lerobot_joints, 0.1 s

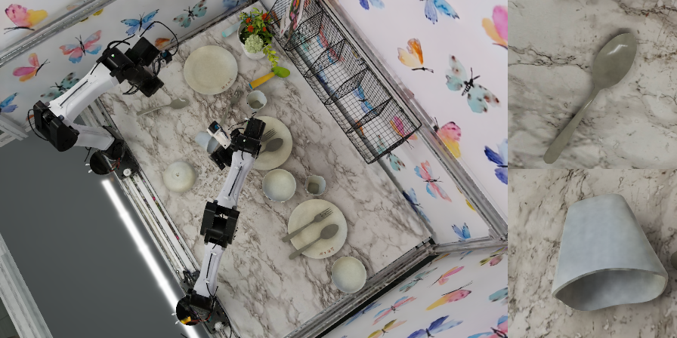R joints 38 142 126 -67 -38 -62, 316 96 81, -34 54 -77, 93 30 -20, 92. L joints 13 72 69 -73 1 1, 239 363 190, 23 5 -97, 22 -98 0, 0. Camera 197 -303 1445, 13 20 -97, 84 -54 0
{"right_j1.pos": 38.1, "right_j2.pos": 142.4, "right_j3.pos": 125.7, "right_j4.pos": -67.4, "right_j5.pos": -38.4, "right_j6.pos": -61.5, "right_grip.pos": 99, "left_j1.pos": 13.1, "left_j2.pos": 72.3, "left_j3.pos": 69.3, "left_j4.pos": -72.5, "left_j5.pos": 1.1, "left_j6.pos": 0.9, "left_grip.pos": 0}

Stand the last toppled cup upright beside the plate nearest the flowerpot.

{"right_j1.pos": 38.3, "right_j2.pos": 138.6, "right_j3.pos": 124.5, "right_j4.pos": -64.0, "right_j5.pos": -40.1, "right_j6.pos": -67.5, "right_grip.pos": 100, "left_j1.pos": 13.1, "left_j2.pos": 72.3, "left_j3.pos": 69.3, "left_j4.pos": -72.5, "left_j5.pos": 1.1, "left_j6.pos": 0.9, "left_grip.pos": 0}
